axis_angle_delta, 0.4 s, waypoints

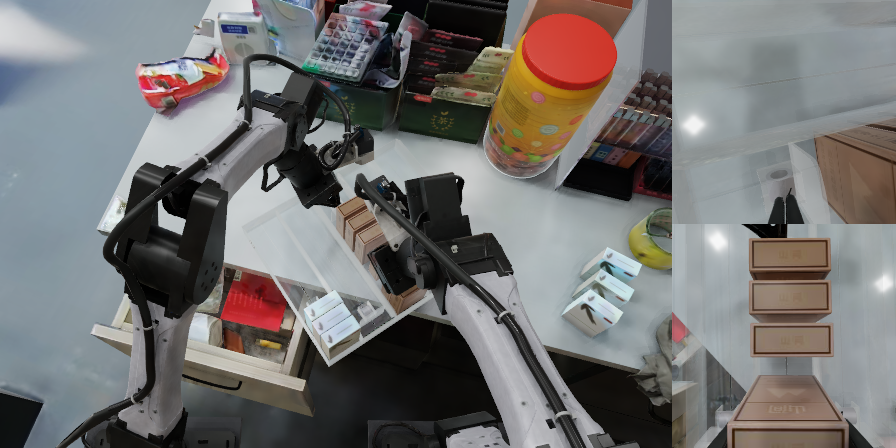R 275 -121 123, 40 23 -89, 54 -84 2, 54. L 402 -29 44, -8 -45 -89, -87 -40 28, 0. Camera -21 -42 860, 42 1 -91, 2 -100 0

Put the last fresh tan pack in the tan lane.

right position: 0.0 0.0 -1.2; rotation: -0.26 0.97 0.02 2.7; gripper: 4.2
left position: -0.3 1.5 -2.6; rotation: 0.94 0.35 -0.03 5.1
